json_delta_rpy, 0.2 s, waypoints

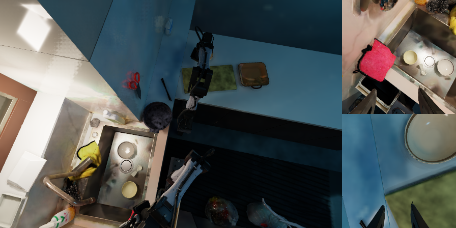R 28 -573 122, 20 -35 -92, -95 15 -27, 34. L 147 380 259, 47 33 -82, 59 -81 1, 57. Camera 55 106 1088, 6 -26 -96, -98 -21 0

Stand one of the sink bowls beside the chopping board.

{"right": {"position": {"x": 20.4, "y": 34.6, "z": -7.1}, "rotation": {"roll": 3.1, "pitch": 4.0, "yaw": 6.0}}, "left": {"position": {"x": 0.1, "y": -0.2, "z": 0.0}, "grip": 0.63}}
